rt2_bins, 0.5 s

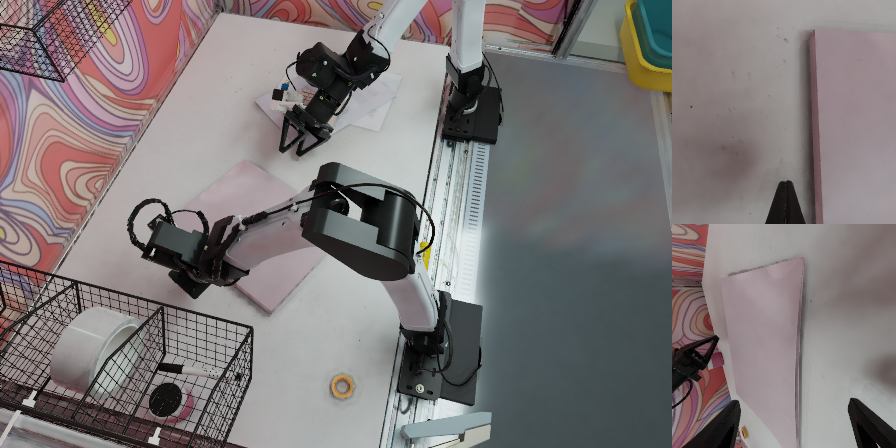R 353 -30 63, 46 63 -62, -24 -59 -77, 77. L 451 283 48, 51 -23 -83, -41 -91 1, 0. Camera 101 560 810, 13 -49 -86, -97 -25 0

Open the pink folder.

0 125 143 123 144 136 132 54 128 128 128 128 128 128 255
